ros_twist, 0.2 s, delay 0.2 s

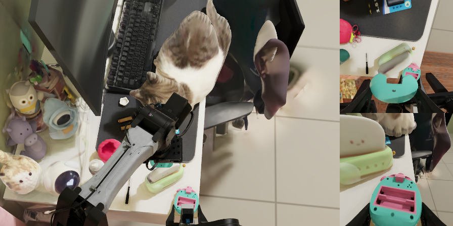R 158 -51 13, 95 -11 -30, -12 -99 0, 68. L 265 6 176, 7 -4 -100, -11 -99 3, 64. Camera -115 27 1219, 43 -5 -90, -11 -99 0

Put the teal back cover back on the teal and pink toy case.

right_twist: {linear: {x: 0.000, y: 0.000, z: 0.000}, angular: {x: 0.00, y: 0.00, z: 0.00}}
right_gripper: {position: 0.063}
left_twist: {linear: {x: -0.097, y: -0.089, z: -0.039}, angular: {x: 0.04, y: 0.15, z: -0.24}}
left_gripper: {position: 0.062}
